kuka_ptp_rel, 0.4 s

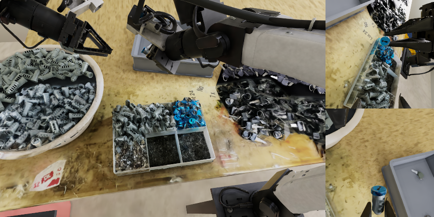R joints 30 90 69 -21 -9 -33, 374 -63 182, 55 51 -66, 82 -49 31, 13. L joints -16 122 114 -75 60 25, 373 53 200, -18 -85 -50, -60 -31 74, 39. Camera 19 -27 523, 49 -11 -87, -13 -99 6

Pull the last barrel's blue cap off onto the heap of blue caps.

R: PTP_REL {A1 5.36, A2 -2.24, A3 -3.92, A4 2.75, A5 2.05, A6 3.03}
R: GRIP(0.0)
L: PTP_REL {A1 -3.47, A2 0.32, A3 0.18, A4 -0.51, A5 -0.02, A6 0.58}
L: GRIP(40.1)
